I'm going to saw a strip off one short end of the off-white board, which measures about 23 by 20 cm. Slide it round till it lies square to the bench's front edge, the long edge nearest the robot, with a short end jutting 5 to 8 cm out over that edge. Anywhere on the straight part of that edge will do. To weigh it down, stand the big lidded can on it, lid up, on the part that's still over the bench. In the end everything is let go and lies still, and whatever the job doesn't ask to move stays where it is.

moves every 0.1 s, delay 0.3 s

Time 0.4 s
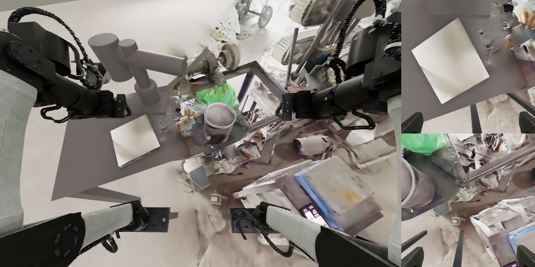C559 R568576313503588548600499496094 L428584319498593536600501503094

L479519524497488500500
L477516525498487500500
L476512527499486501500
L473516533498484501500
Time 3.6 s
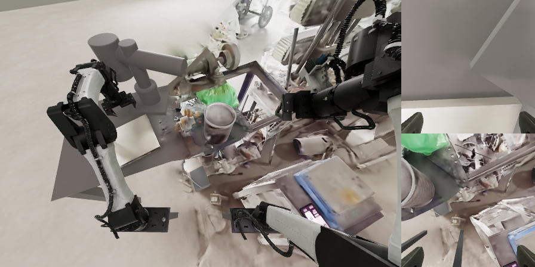C559 R568576313503588548600499496094 L399633362494599509583500555094

L493509497497498501500
L493509496497498501500
L493509496497498501500
L494508496497498501500
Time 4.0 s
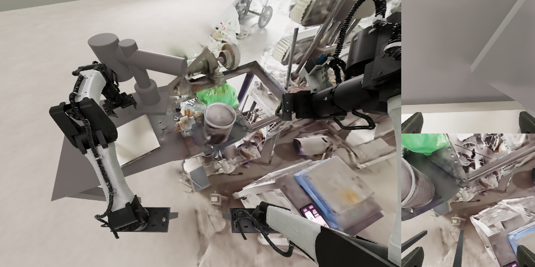C559 R568576313503588548600499496094 L399635363494599508583501555094

L496505497
L498501499
L500498500
L500497500
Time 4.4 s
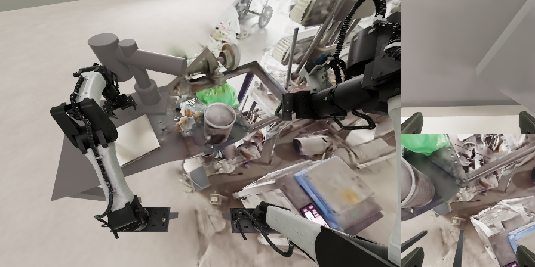C559 R568576313503588548600499496094 L397637362493600505582503556094

L501498498
L501499498
L501499498
L501499498
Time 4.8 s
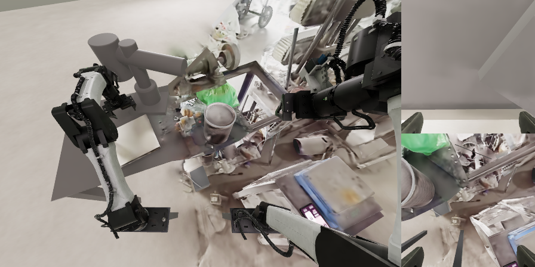C559 R568576313503588548600499496094 L397637362492600506582503557094

L501499498
L501499498
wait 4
L500501498
L498503496
L496509491499500499500
L492511489499499498500
L491508492501499499500
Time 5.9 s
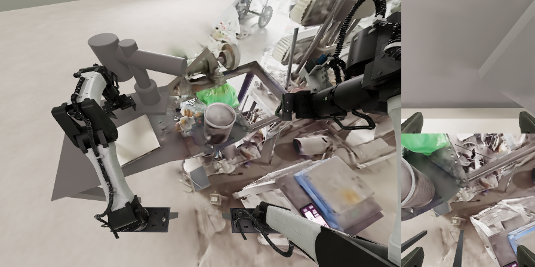C559 R568576313503588548600499496094 L397638362493600505582503557094

L492505497503500499500
L498504500503501499500
L503501502503502499500
L508498500502503497500
